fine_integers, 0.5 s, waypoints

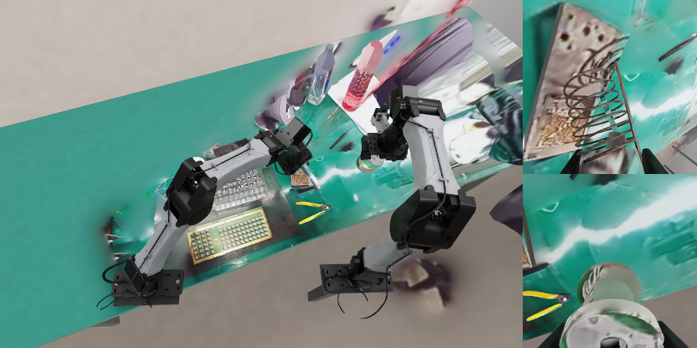R 314 -362 196, 14 0 -99, -5 -100 -1, 66. L 365 -171 89, 26 -52 -82, 39 -72 58, 45. Camera -110 -3 895, 47 -3 -88, -3 -100 2
31423,-36217,19638,-31273,748,-2187,6595,36480,-17057,8932,24611,6110,1718,4526

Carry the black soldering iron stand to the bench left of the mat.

31446,-36192,19670,-31341,756,-2195,2463,35994,-16544,12932,24576,6281,1530,0
